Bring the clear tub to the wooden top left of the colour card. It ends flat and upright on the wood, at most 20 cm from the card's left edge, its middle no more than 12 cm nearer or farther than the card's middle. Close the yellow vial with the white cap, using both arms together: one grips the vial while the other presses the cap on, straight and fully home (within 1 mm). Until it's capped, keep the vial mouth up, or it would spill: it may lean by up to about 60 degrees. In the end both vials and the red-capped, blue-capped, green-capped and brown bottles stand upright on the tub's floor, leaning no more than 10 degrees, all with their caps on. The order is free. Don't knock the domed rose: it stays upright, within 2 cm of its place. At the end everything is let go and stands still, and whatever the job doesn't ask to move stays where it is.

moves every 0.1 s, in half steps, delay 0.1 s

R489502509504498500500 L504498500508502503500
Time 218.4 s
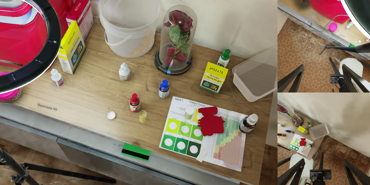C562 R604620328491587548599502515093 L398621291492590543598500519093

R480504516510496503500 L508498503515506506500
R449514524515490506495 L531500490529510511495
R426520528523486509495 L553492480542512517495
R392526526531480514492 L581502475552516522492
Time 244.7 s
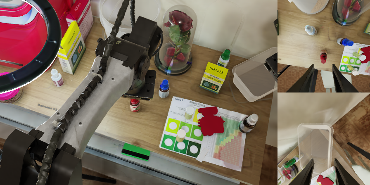C562 R591674350515594532550521416050 L498671338504597525599500486045

R518496482493506491500
R518496482493506491500
R516498486495506491500
R511498491497504494500
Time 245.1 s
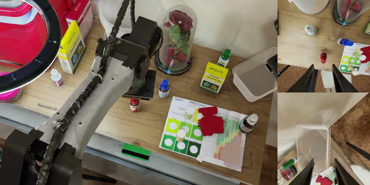C562 R592674348517594530549518415050 L498671338504597525599500486045

R507498495
R502498498
hold
hold
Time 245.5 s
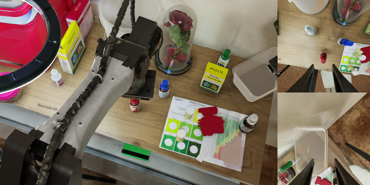C562 R593674348520594529548516414050 L498671338504597525599500486045

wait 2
R497512510504500502500 L503510508504500498500
R496526518508500503500 L506520515506500497500
R498550516506500503496 L507542513506500497500
R501578510 L504566504
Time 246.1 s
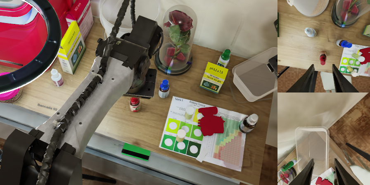C562 R593674349520593531548519414049 L499671340505596528599499486045

R504578498496500500500 L498564496498500502500
R505562493494500499500 L497552494496500502500
R502534496 L498534498
R500520498 L498528496
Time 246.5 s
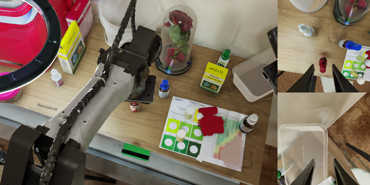C562 R594684349520594529548516414046 L499678340505596528599499486045

R500516496 L499524494
R503518494 L497524494
R503518492 L497526492
R503518492 L497526492
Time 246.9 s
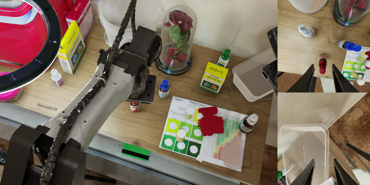C562 R594684349520593530548518414046 L499678340505596528599499486045

R501516492 L497522492
R500510496 L498512496
R498504498
hold
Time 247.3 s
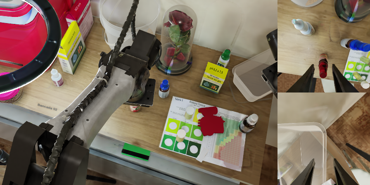C562 R594686348520594529548516414046 L498681339504596526599500486045

hold
hold
R498500500500500500460 L500498500500500500467
R498500500500500500460 L500498500500500500467
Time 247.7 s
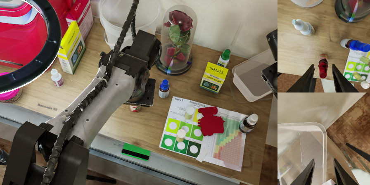C562 R594686348520594529548516414036 L498681339504596526599499486038

R498500500500500500475 L500498500500500500483
R498500498500500500493 L500500500500500500491
R500500500500500500494 L500500500500500500491
R500500498500500500494 L500498500500500500491
R503490488496498500494 L497488494496500502490
R508480479492496497494 L493476487494500503490
R516448468493486495494 L492450485
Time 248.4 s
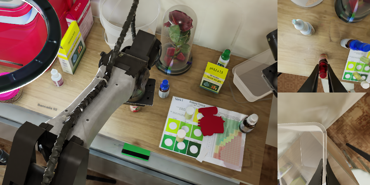C562 R594686348520594529548516414008 L498681339504597525599500486022

R521416460495476493494 L491426487498502500490
R521376458499452490494 L479424473500504498490
R514350463508434487494 L467428456502508498490
R492348465506420487494 L443426419502512498490
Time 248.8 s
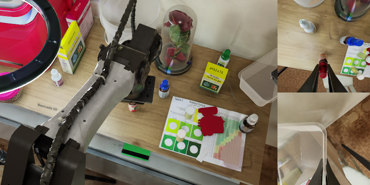C562 R597676343520594529559512420008 L497676337503597523599501485022

R472358465503412488494 L420424394500512498490
R444388463495410491494 L405426376502512500490
R424414463489408495494 L406426372504514500490
R391440465482408500494 L417438380504514500490
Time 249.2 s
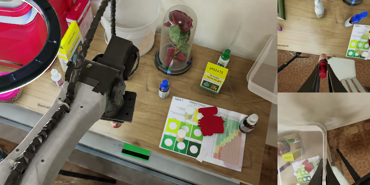C562 R593656339511592537585511448008 L485666320503597523598501481022

R375456470479410506494 L426448391502512498490
R356478475479414510494 L437462414500510498490
R347494479479418512494 L448472428500508496490
R341498478484420512494 L464482450500506496490
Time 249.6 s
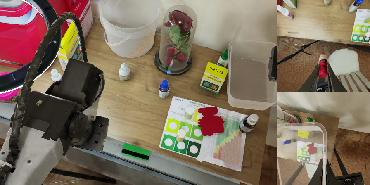C562 R574650336494595529599510488007 L473658305504597525598502478022

R339494482490422515494 L476486463
R337490483498422518494 L488488479
R336488487504422521494 L494492485
R338490492510418521494 L497492488
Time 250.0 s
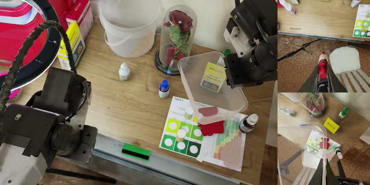C562 R549653334481597517595515526007 L469657301505597525597501477022

R337490499516414522494 L497492488
R340502512520412518494 L497492490
R345514520520410516494 L497492490
R363534523517416512494 L497492492
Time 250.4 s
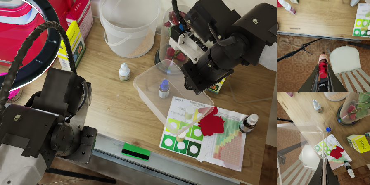C562 R526656334469595510576518562007 L469657300505597524597501476022

R381550521513422508494 L499494494
R408554514507434505494
R422552509506442505494
R441540503502454504494
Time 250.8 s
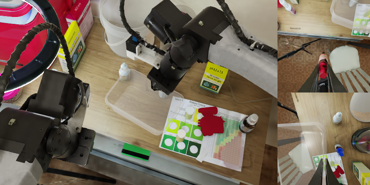C562 R509667339467594503551516585007 L469656299506597525597500476022

R450530498500462504494
R460516495500472504494
R469506492499480506494
R477496487497486506494
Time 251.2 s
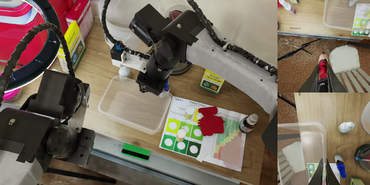C562 R503675341467594499537514592007 L469656299506597525597500476022

R483490488497490506494
R483488490497492506494
R485490488497492506494
R485492488497492506494
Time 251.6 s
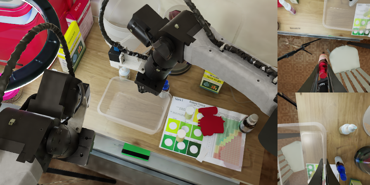C562 R502675341467594498535514593007 L469656299506597525597500476022

R485494486497494506494
R487494488497494506494
R491494493
R494496497
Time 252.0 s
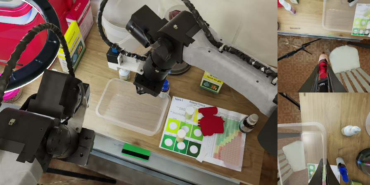C562 R501674340466594496532516593007 L469656299506597525597500476022

hold
hold
hold
hold
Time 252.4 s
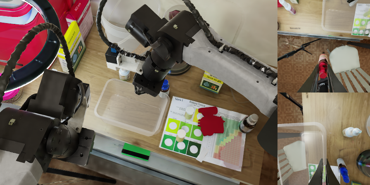C562 R500674339465593496531516594007 L469656299506597525597500476022

R495514509
R486526515504502500494
R482546518
R479560522
R486556513502502500494
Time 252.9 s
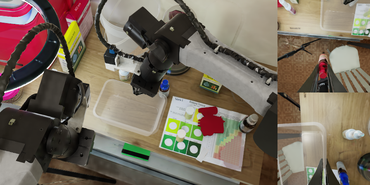C562 R498678341464593496531516594007 L469656299506597525597500476022

R497552506498502498494
R502532500
R498514502
R498508502
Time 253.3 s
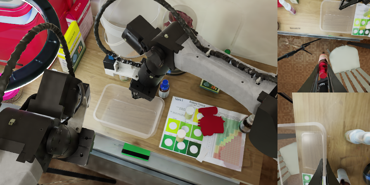C562 R498684341465594495531517594007 L469656299506597525597500476022

R500508502
R502508500
R502508500
R502508498
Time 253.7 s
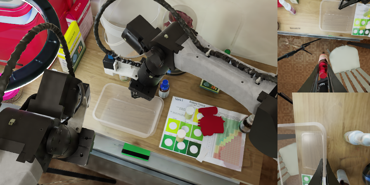C562 R498684342464593496531516594007 L469656299506597525597500476022

hold
hold
hold
hold
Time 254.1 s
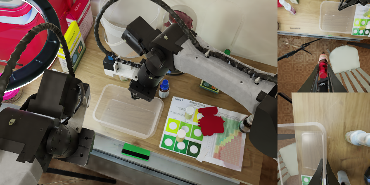C562 R497685341464593495531517593007 L469656299506597525597500476022

hold
hold
hold
R504498502
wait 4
R502498500502500498530
R502498500502500498530
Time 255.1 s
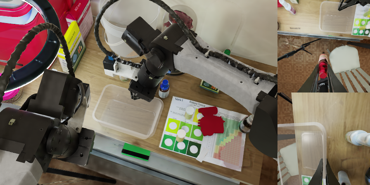C562 R497686342464593495532517593011 L469656299506597525597500476022

R500496500500500500521
R494490499
R492488499
R492488499
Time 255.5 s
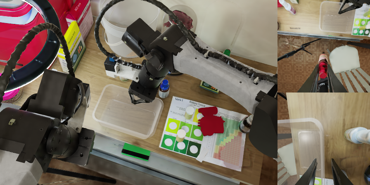C562 R499687342467594496533515593036 L469656299506597525597500476022

R502478496498500502500
R515470492496500502500
R530438487 L505502509500490502490
R540404486498504502500 L508502517500482504490
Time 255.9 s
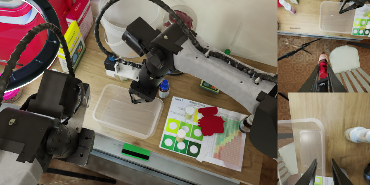C562 R499685341467594495533516593036 L469656299506597525597500476022

R544380481505512507500 L525504541499468508490
R546370483513520510500 L543502563499460510490
R576396485515534508500 L554496595501444508490
R595426493517544506500 L550492610502430504490
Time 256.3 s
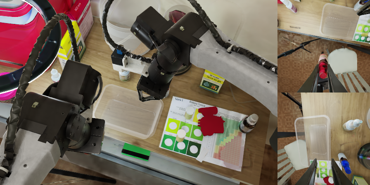C562 R505670336466594498536515592036 L474658305500597522599502488022

R631470499516552500506 L543494616502426502490
R651490513518556500506 L542498609502428502490
R665492519522560501505 L530506590502436500490
R667484517526562501500 L518510574502442498490
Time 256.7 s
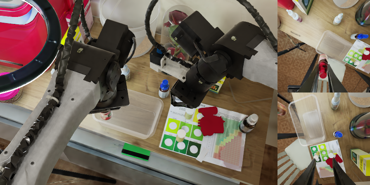C562 R528666331470595509556510582042 L482658326493597523598502521022

R656480512530560503500 L502512551502452498490
R646482505532556506500 L493508542502460498490
R627502498526550505500 L489506527500472500490
R612520493519544506500 L485504522500480502490
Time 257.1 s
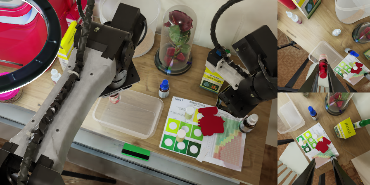C562 R554664328475593526577503564043 L485660336492597524591498541022

R585530494513534506505 L487504511498488504490
R571534494512528503505 L492504503497492506490
R548524499510520503500 L494504499497496506490
R534516504508516501500 L494504499497496506490
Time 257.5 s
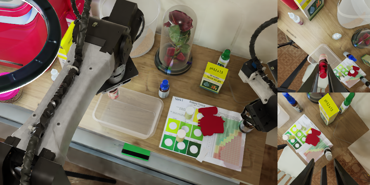C562 R568669323479592533586502550048 L484660338491597524588496547022

R519504510508512501500 L494504499497498506490
R511502511508508501500 L494504499497498506490
R509500511508506501500 L496504498
R509500511506506501500 L498502498
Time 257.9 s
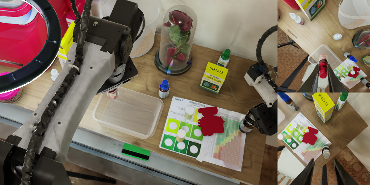C562 R571670323480591535588501548048 L484660338490597524588498547022

R509500511506506501500
R509500511506506501500
R507500509504506500500
R505500507
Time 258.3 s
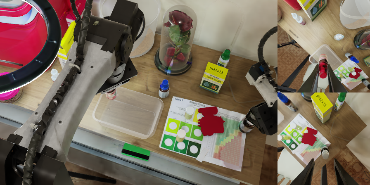C562 R571671323480591536589501547048 L483660338488597523588499548022

R502498504
hold
hold
hold
